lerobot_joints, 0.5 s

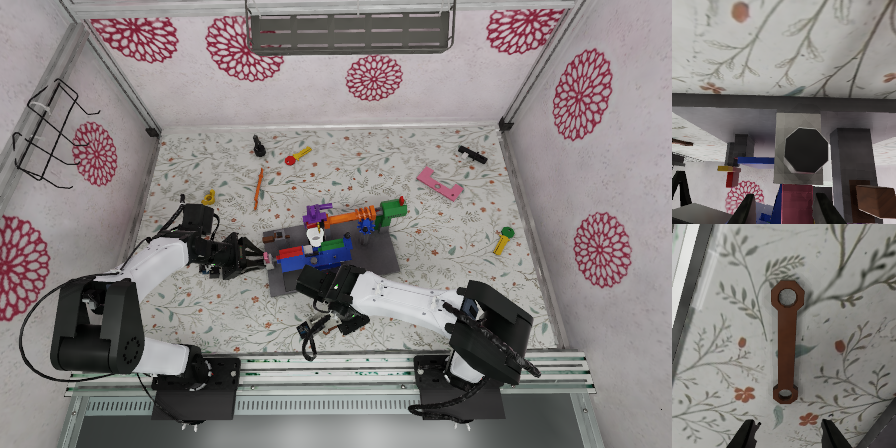R joints 64 97 61 -54 -1 -54, 124 -46 61, 1 1 -100, 88 47 1, 33. L joints -3 90 43 -31 44 -111, 263 170 71, 11 -70 -71, 98 19 -4, 33. Camera -42 -35 905, 44 1 -90, -1 -100 -2
{"right_j1.pos": 63.7, "right_j2.pos": 96.8, "right_j3.pos": 61.4, "right_j4.pos": -54.3, "right_j5.pos": -0.6, "right_j6.pos": -53.8, "right_grip.pos": 36, "left_j1.pos": -3.5, "left_j2.pos": 89.8, "left_j3.pos": 43.2, "left_j4.pos": -31.5, "left_j5.pos": 43.7, "left_j6.pos": -110.8, "left_grip.pos": 36}

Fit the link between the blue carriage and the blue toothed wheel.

{"right_j1.pos": 63.7, "right_j2.pos": 96.8, "right_j3.pos": 61.4, "right_j4.pos": -54.3, "right_j5.pos": -0.6, "right_j6.pos": -53.8, "right_grip.pos": 37, "left_j1.pos": 0.7, "left_j2.pos": 90.2, "left_j3.pos": 55.3, "left_j4.pos": -46.3, "left_j5.pos": 37.8, "left_j6.pos": -87.6, "left_grip.pos": 37}
